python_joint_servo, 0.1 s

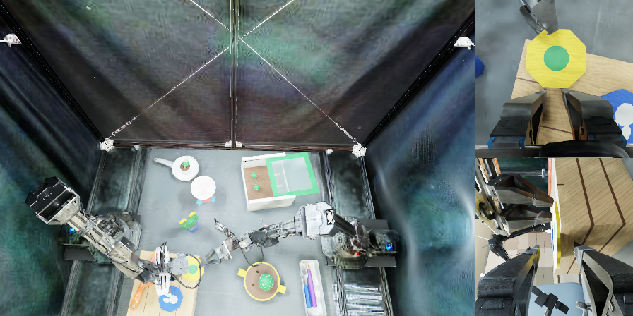R joints 0 35 24 -30 -60 104, -107 102 91, -45 89 -5, 2 -4 -100, 35. L joints -36 -15 45 29 43 -65, -126 184 98, 7 -45 -89, -99 -16 0, 18. Camera -210 -10 1220, 43 -1 -90, 2 -100 2
right.servo_j([0.002, 0.610, 0.419, -0.526, -1.050, 1.823])
right.gripper.move(0.035)
left.servo_j([-0.636, -0.262, 0.778, 0.507, 0.753, -1.132])
left.gripper.move(0.018)

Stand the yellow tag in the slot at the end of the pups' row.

right.gripper.move(0.032)
left.servo_j([-0.631, -0.251, 0.765, 0.507, 0.751, -1.131])
left.gripper.move(0.017)
